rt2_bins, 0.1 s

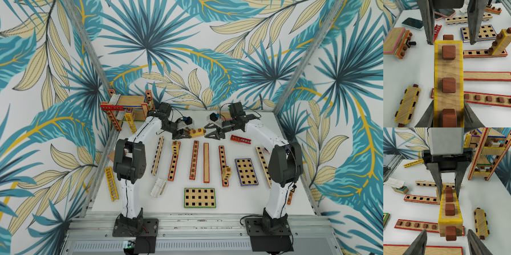R 408 -30 206, 4 89 -45, 100 -2 5, 53. L 416 61 174, 4 -82 -57, -100 1 -7, 31. Camera -114 65 896, 62 -2 -78, -1 -100 2

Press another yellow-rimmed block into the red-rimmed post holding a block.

0 128 128 128 128 128 128 110 128 128 128 128 128 128 255
